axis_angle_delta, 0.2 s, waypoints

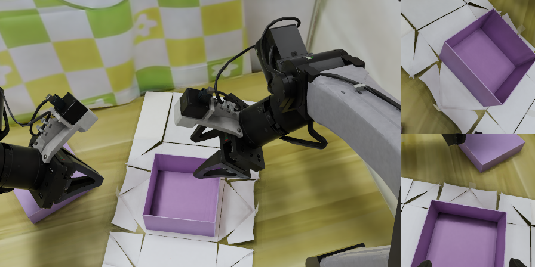R 234 -96 141, 16 73 -66, 98 -20 2, 60. L 249 68 119, 5 -75 -66, -87 -36 34, 12. Camera -125 0 726, 55 -15 -82, -26 -97 0

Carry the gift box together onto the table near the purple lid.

right position: -3.0 -3.7 -3.0; rotation: -0.52 0.40 -0.76 6.8; gripper: 6.0
left position: 1.1 -0.8 -1.7; rotation: 0.62 0.06 0.78 6.8; gripper: 0.8
